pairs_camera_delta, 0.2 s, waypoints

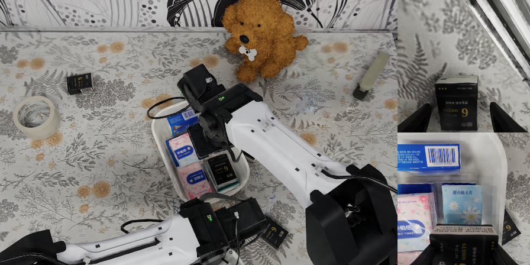R 36 19 801, -2 20 98, 93 -36 9, 56. L 34 260 742, 15 53 84, -65 69 -32, 70. Camera 808, -1 -44 -90

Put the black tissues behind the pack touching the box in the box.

R: position x=+1 y=+4 z=+8 rotation rx=-0.1 ry=+0.3 rz=-0.2 grip=+14 | L: position x=+1 y=+11 z=+23 rotation rx=+0.0 ry=-1.4 rz=-0.4 grip=-16
